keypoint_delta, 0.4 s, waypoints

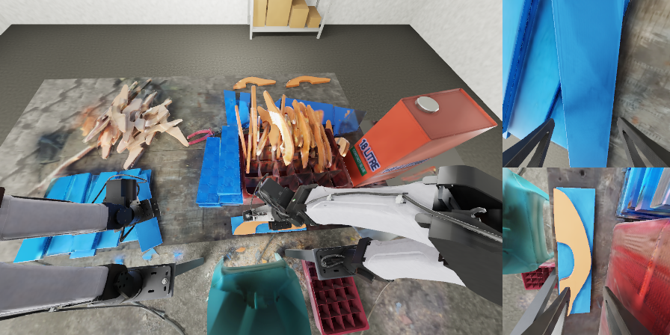R 95 605 104, -16 98 8, -15 -10 98, 47. L -384 638 112, -32 92 21, 87 20 44, 91. Camera 690, 4 90 43, 100 -4 0

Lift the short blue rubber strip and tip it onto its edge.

R514483492500494472504508483 L498511502506499504497499500
